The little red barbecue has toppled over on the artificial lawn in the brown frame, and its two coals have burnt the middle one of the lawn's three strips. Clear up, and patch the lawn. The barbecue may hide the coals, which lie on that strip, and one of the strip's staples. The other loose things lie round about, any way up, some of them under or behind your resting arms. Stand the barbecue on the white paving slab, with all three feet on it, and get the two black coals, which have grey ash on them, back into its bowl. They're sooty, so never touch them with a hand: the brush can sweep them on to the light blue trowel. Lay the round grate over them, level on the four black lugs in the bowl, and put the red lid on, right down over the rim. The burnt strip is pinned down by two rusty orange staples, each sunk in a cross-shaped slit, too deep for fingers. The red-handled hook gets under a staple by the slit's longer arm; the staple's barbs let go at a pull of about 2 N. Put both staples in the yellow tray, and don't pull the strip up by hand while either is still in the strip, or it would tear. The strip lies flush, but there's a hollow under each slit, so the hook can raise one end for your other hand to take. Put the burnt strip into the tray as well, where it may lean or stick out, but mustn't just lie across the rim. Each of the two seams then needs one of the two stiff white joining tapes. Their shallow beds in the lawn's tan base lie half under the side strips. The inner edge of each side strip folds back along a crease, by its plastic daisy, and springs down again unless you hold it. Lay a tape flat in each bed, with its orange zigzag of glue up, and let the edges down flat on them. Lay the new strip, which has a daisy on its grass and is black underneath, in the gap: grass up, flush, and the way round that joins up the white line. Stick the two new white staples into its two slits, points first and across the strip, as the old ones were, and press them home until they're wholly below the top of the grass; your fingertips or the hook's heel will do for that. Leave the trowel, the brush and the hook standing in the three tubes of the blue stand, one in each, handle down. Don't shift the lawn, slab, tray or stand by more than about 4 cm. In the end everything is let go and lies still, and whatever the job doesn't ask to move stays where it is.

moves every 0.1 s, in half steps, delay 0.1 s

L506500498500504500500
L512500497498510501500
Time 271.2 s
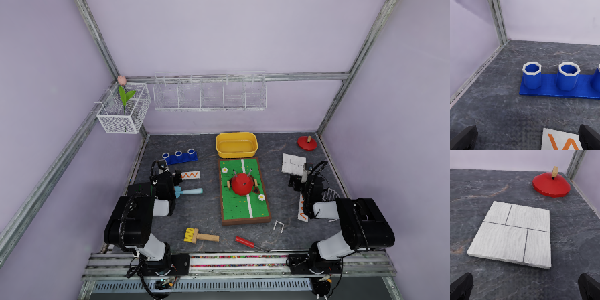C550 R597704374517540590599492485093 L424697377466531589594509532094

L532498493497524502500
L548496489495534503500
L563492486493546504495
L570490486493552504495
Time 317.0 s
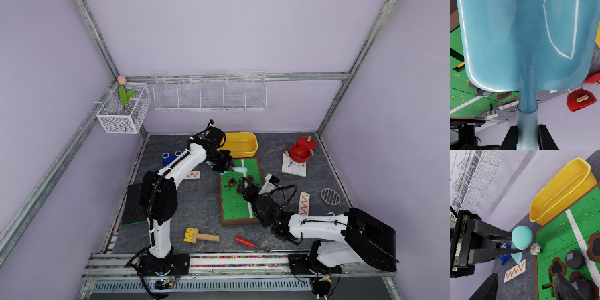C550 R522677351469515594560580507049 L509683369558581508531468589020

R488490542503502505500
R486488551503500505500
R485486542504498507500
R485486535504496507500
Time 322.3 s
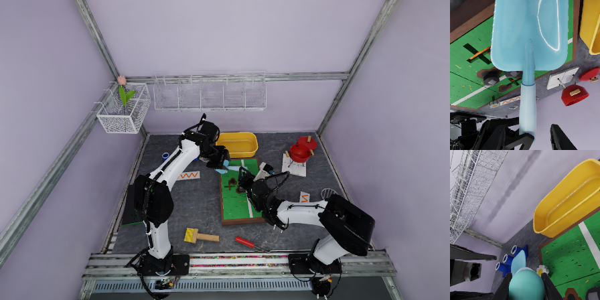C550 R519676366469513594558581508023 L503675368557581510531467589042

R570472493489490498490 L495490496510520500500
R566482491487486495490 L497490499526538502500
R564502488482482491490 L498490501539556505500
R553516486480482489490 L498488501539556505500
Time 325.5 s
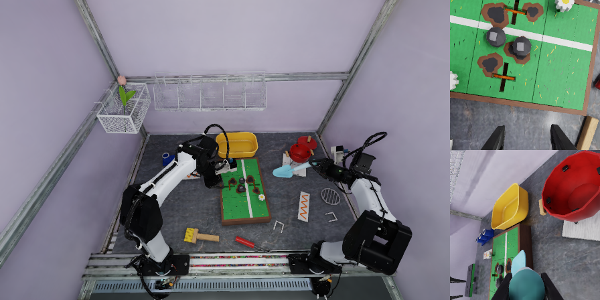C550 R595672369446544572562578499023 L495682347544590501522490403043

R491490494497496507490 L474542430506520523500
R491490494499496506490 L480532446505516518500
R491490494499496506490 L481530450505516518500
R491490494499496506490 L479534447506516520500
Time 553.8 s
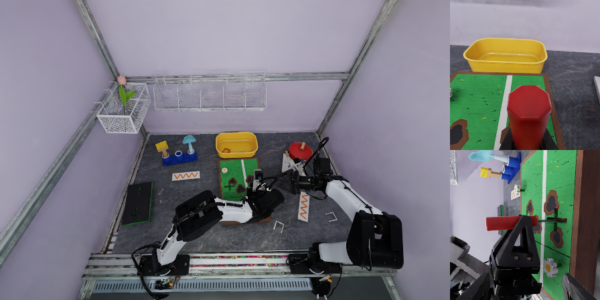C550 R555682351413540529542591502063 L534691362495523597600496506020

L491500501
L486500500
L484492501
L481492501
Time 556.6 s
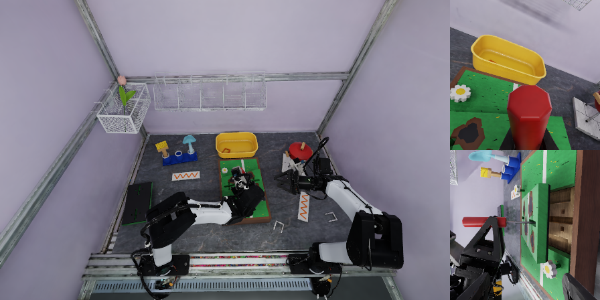C550 R555682351413540529542591502063 L521681360506523597592460504020

L483478504
L485478506
L485478506
L485478506
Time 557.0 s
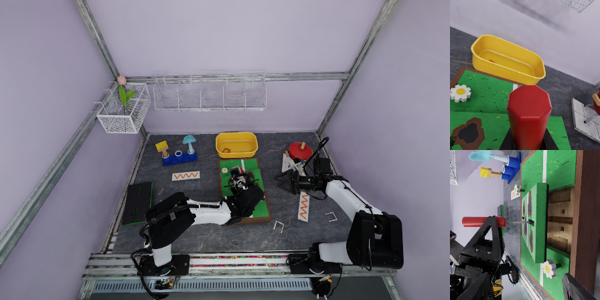C550 R555682351413540529542591502063 L520681360506523597591459504020

L485478506
L485478506
L486480505
L492488503
L496496501
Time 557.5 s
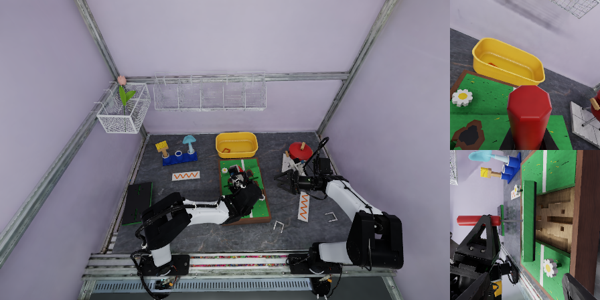C550 R555682351413540529542591502063 L519678361506522597590457504020

hold
hold
R491506504
R478510507
R461520514
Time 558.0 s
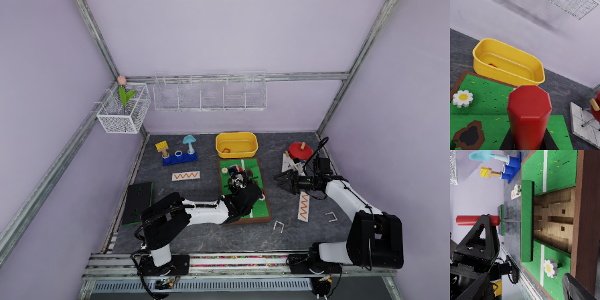C550 R554682351412539528542591502063 L519678361506522597590457504020

R450534519498504501500
R450542522497506502500
R457540526498508501500
R474524530503510501500
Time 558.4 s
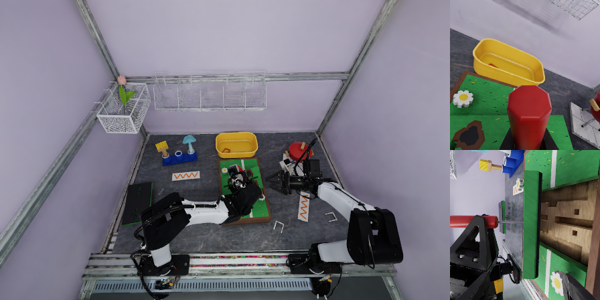C550 R545685352411538524540592502063 L519678361506522597590457504020

R480518528504510499500
R482516524503510498500
R485520517502508499500
R487522513501508497500
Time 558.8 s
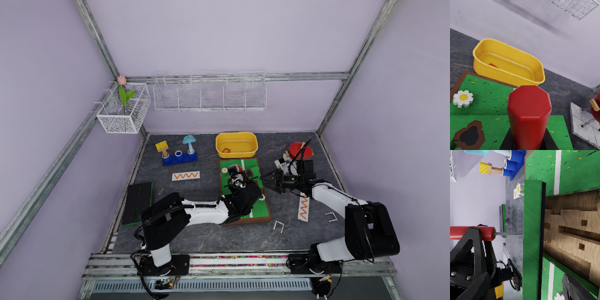C550 R540687355411537526539592503063 L519678361506522597590457504020

R491522511501508497500
R489520512501508497500
R491518511501506497500
R492520510501506497500
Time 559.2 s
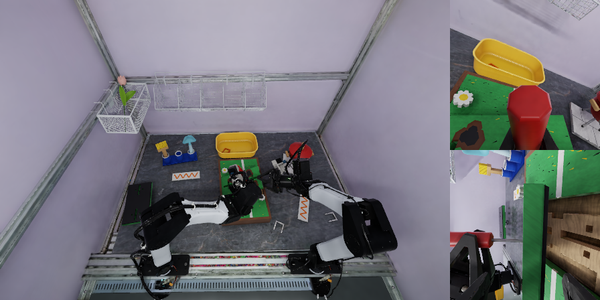C550 R538688356411537526539592502064 L519678361506522597590457504020

R494520509501506497500
R497516507501506497500
R501514504501506497500
R503514505501506497500
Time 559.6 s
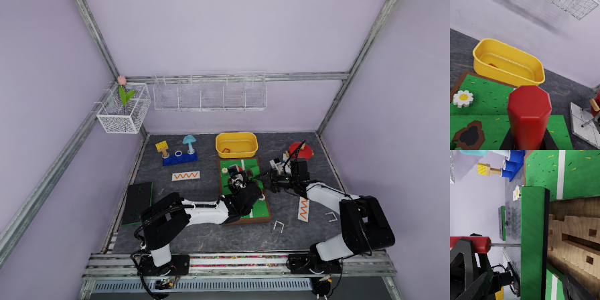C550 R536689356411537526539592502064 L519678361506522597590457504020

R505514504501506497500
R504514502501506497500
R504514502501506497500
R506514501501506497500
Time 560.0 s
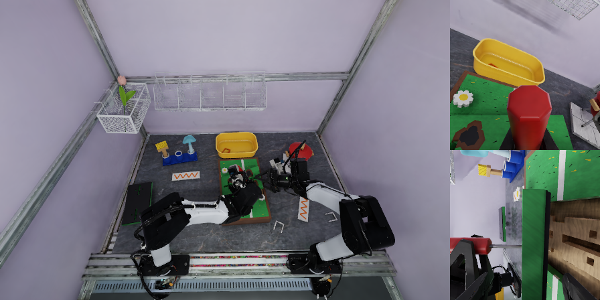C550 R536689357411537527539592502064 L519678361506522597590457504020

R506516501501506497500
R506516501501506497500
R506514501501506497500
R506514501501504497500
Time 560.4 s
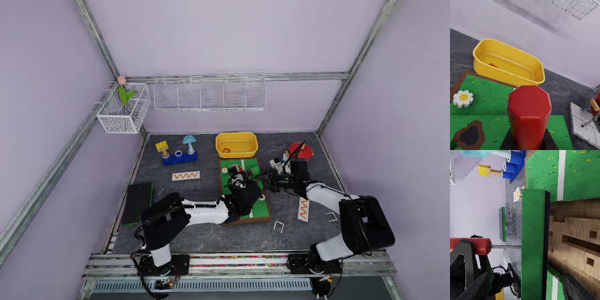C550 R536689357411537527538592502064 L519678361506522597590457504020

R506514501499504496500
R506514501499504496500
R506514501501504497500
R506514501502504496500
R506514501502504496500
R506514501502504496500
R506514501502504496500
R506512501502504496500
R504512502
R504508502
R501504502
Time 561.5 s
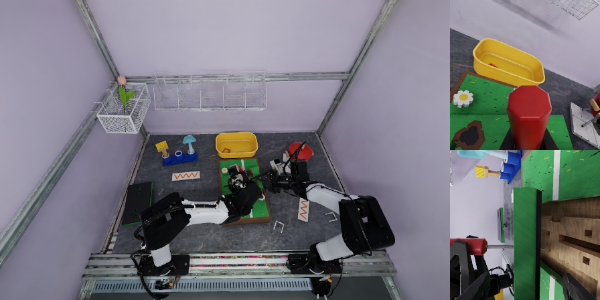C550 R536690357412538528539592501064 L519678361506522597590457504020

R503504501
R503504501
R502504499
R502504499
R502504499
R502504499
R501504502
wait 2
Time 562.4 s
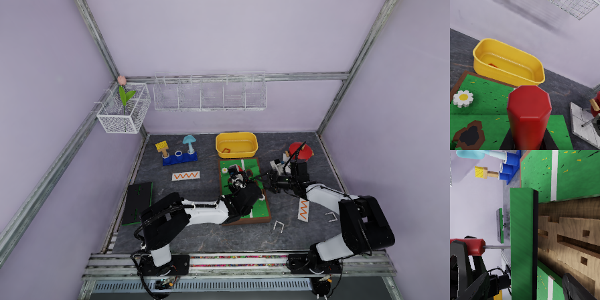C550 R536691357412538528540592501064 L519678361506522597590457504020

hold
R500500500500500500460
R500502500500500500460
R500502500500500500460
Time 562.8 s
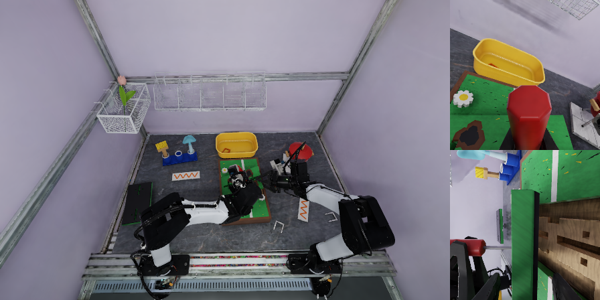C550 R536691357412538529540592502035 L519678361506522597590457504020

R500502500500500500476
R500502500499502498483
R500502500497502499483
R500502500497502499483
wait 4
L503502501
L506504501
L511502502
L518498502
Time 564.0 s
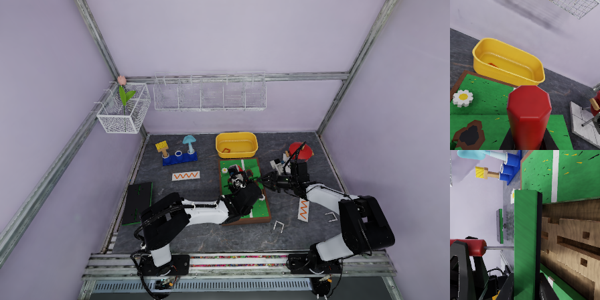C550 R536691357412538529540592502018 L519678361506523597590457504020

L524496503
L528494503
L533490502
L539488500503500493490
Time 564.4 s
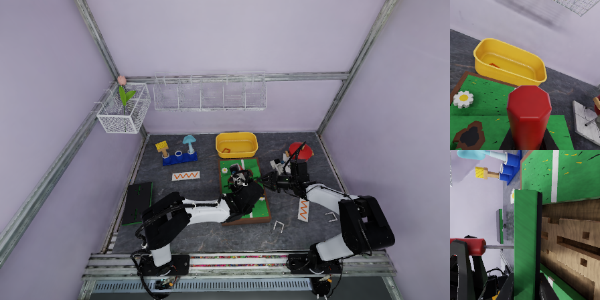C550 R536691357412538529540592502018 L519678362504524597592461506020

L543486500503502491490
L545484499505502489490
L547482497504504485490
L548482499506504484490
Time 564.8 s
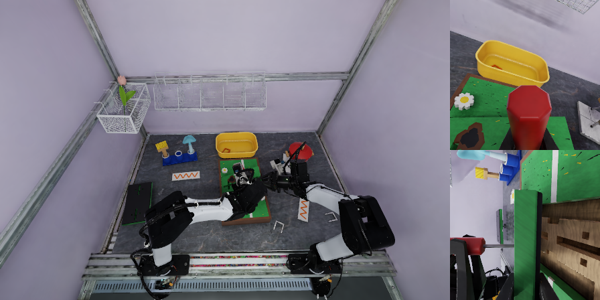C550 R536691357412538529540592502018 L521678362501525597593465508020

L542482498505504482490
L539484497505506482490
L532476498504506481490
L527466496505506479490
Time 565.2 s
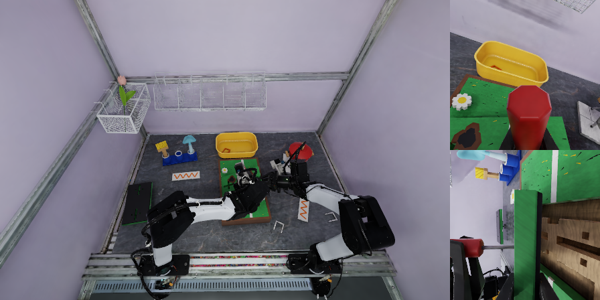C550 R536691357412538529540592502018 L522677362501525597594466508020

L521452495505506479490
L515438494505506479490
L510424493505506479490
L505410494507506478490
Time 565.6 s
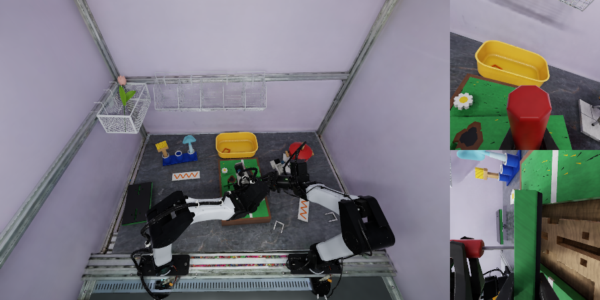C550 R536691357412538529540592502018 L521677362501526596594468508020

L502394496509504474490
R504502499 L498382497512502475490
R506504501 L495374496514500474490
R508514502 L495376496515500473490
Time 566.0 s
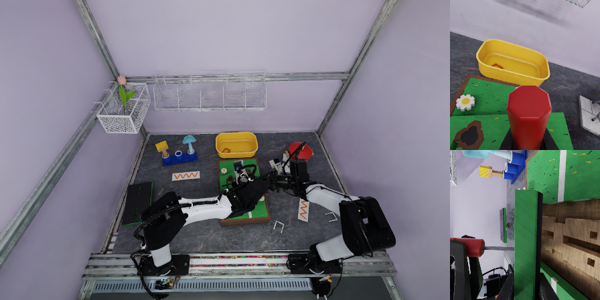C550 R535688356410535528537593504018 L520674361503530595595470507020

R514526503496504493490 L499386498515500473490
R519532507493508490490 L504390499517500472490
R521536510492510488490 L507394503518498469490
R522538511491512487490 L508396504519496468490
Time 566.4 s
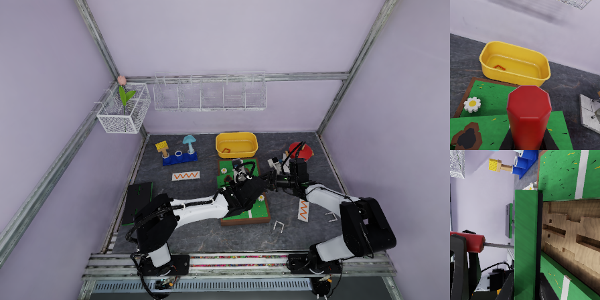C550 R533686355408531525534594507018 L518672360504532595596472506020

R523540513491512487490 L509396506519496468490
R523540513491512487490 L507398507521496467490
R525540515491512487490 L507398507521496467490
R525540515493512486490 L507398507521494467490
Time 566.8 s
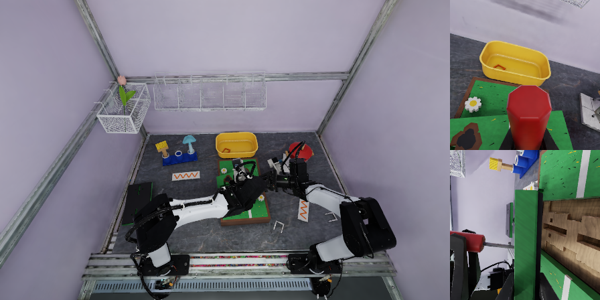C550 R533685355408531524534594507018 L518671360504532595596472506020

R525540515493512486490 L509398506521496467490
R525540515493512486490 L507398507521494467490
R525538515493512486490 L507398507521494467490
R525538515493512486490 L507398507521494467490
R525538515494512487490 L507398507521494467490
R525538515493512486490 L507398507521494467490
R525540515493514486490 L507400507521496467490
R525542515493514486490 L509404506522496465490
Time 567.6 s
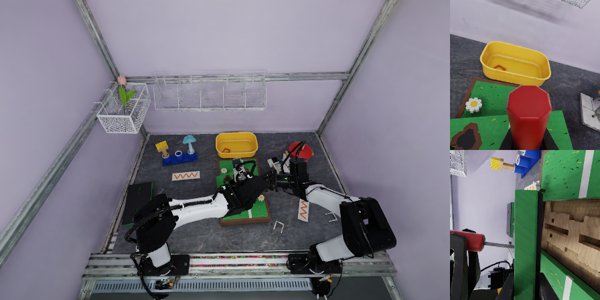C550 R533685355408530524533594508018 L518671360503533594596473506020

R526544514492514484490 L509404506522496465490
R526544514490514485490 L509406506521496467490
R527546515490516485490 L509408506520494465490
R527546515490516485490 L509408506520494465490
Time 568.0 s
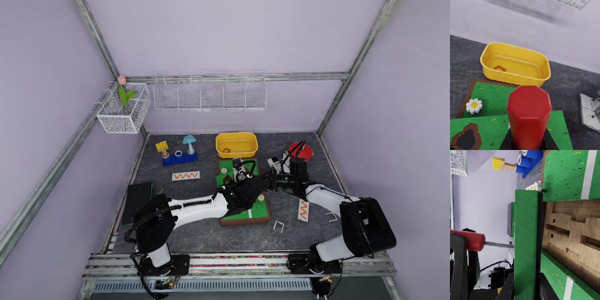C550 R532684355407530524533594509018 L518670360504532595596473506020

R527546515490516485490 L509408506521494464490
R526546514489516483490 L509408506521494464490
R526548514489514483490 L509408506521494464490
R526546514490514485490 L509408506521494464490
R526546514490514485490 L509408506521494464490
R526546514490514485490 L509408506521494464490
R526546514490514485490 L509410506521494467490
R526548514489516483490 L510414508521496467490
R526556514488516482490 L512422507519496468490
R528564513484518480490 L514432507518496469490
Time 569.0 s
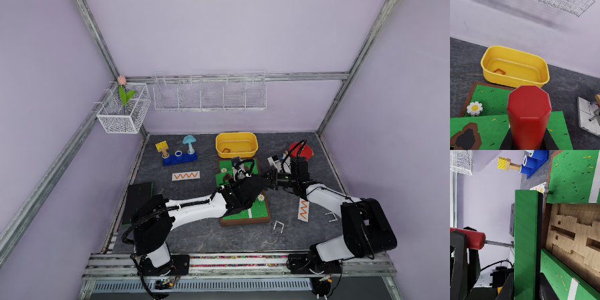C550 R532682355407527523531594513018 L517667360503531595596471506020

R528566513482518481490 L514434507516496470490
R528566513482518481490 L514434507516498470490
R528566513482518481490 L514434507516498470490
R528568513482518481490 L514436507516498470490
R528568513482518481490 L514436507516498470490
R528568513482518481490 L514436507516498470490
R528568513482518481490 L516436506516498470490
R528568513482518481490 L516436506516498470490
R528568513481518479490 L516438506516498470490
R528570513481518479490 L517438508516498470490
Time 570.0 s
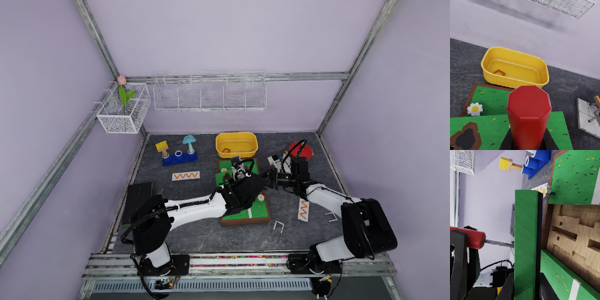C550 R532681355406527523530594514018 L517667360503530595595471506020

R528570513481518479490 L517440508516498470490
R528572510479518480490 L517440508516498470490
R528572510479518480490 L500500500500500500490
R528572510479518480490
R528572510479518480490
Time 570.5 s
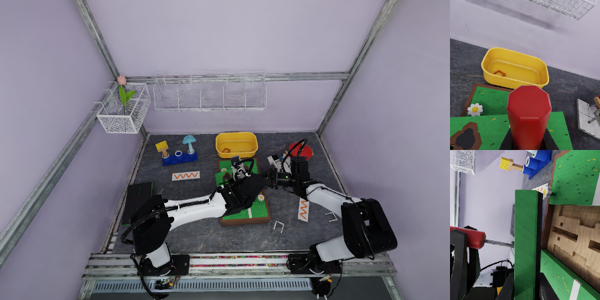C550 R532681355406526523530594514018 L517666360503530595595471506020

R528572510479518480490
R528572510481518479490 L507482503504500492490
R528572510481518479490 L513454505511498478490
R529572511481518479490 L517438508516498470490
R528572510479518480490 L517440508517498472490
R528572510479518480490 L517440508515498473490
R528572510479518480490 L517440508515498473490
R528572510479518480490 L516440506514498471490
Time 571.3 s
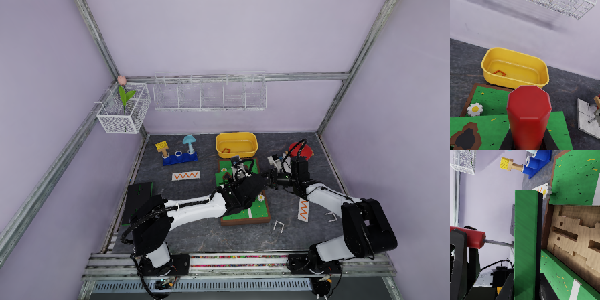C550 R532681355406526523530594514018 L517666360503530595595471506020

R528572510479518480490 L516442506514498471490
R528574510479518480490 L516442506514498471490
R528574510478518479490 L516442506514498471490
R528574510478518479490 L516442506514498471490
R528574510478518479490 L516444506514498471490
R528576510478520479490 L516444506514498471490
R527578508477520480490 L516446506514498471490
R529580507477518480490 L516450506514498474490
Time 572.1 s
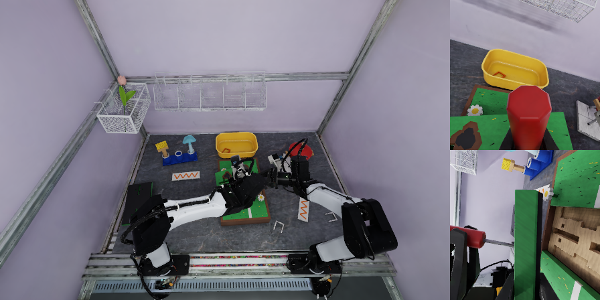C550 R532680356406526524530594516018 L517665361502529596595470507020

R529580507477518480490 L516450506514498474490
R529580507475520478490 L516450506513498472490
R529582507475520478490 L516452506513500472490
R529582507475520478490 L514452507514500474490
R528582505474518479490 L514454507514500474490
R528584505474518479490 L516454506513500472490
R528584505474518479490 L517454503513500472490
R528584505474518479490 L517454503513500472490
R528584505474518479490 L516454506514500474490
R528584505474518479490 L514454507514498474490
R528584505474518479490 L516454506513498472490
R528584505474518479490 L516454506513500472490
R500500500500500500490 L500500500500500500490
hold
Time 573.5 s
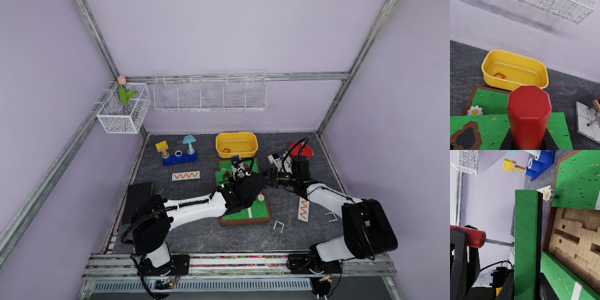C550 R532680356406525524530594516018 L517665361502529596595470507020

hold
R504512502495502496490 L506510498
R506520501492504496490 L509518499
R504522499492504496490 L511508502501502494490
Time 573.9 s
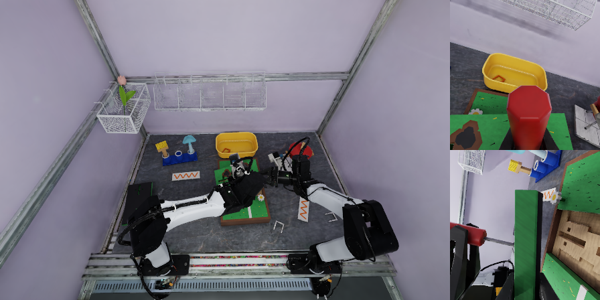C550 R532677356406523524528594520018 L516662361502528596595469507020

R503522501492502496490 L519486507508502483490
R503522501492502496490 L522474507510500476490
R504524499491504494490 L522474507510502476490
R504526499489504495490 L522478507509502477490
R506528498488504493490 L522482504507504478490
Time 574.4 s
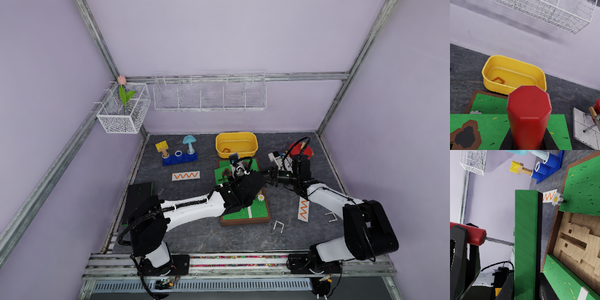C550 R532676356406522525527594521018 L516661361501526597594467508020

R506530498488502493490 L522484504505504479490
R505530497488502493490 L522484504505504479490
R505530497488502493490 L522484504507504481490
R505532497488502493490 L522486504507504481490
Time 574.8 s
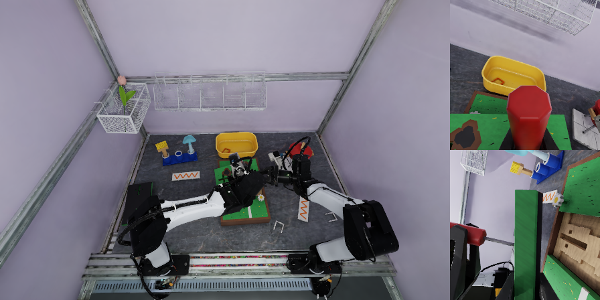C550 R532676357406522525527594521018 L516661361501526597594467508020

R505532497488502493490 L522486504507504481490
R504532495488502493490 L522486504505504479490
R504532495488502493490 L522486504504504481490
R504532495488502493490 L522486504504504481490
R505532497488502493490 L522486504505504482490
R505532497488502493490 L522486504505504482490
R505532497488502493490 L522486504504504481490
R503528498486504493490 L522486504504504481490
R501518502483506490490 L522486504504504481490
R499502506478510486490 L522486504504504481490
R500488507475514481490 L522488504505504482490
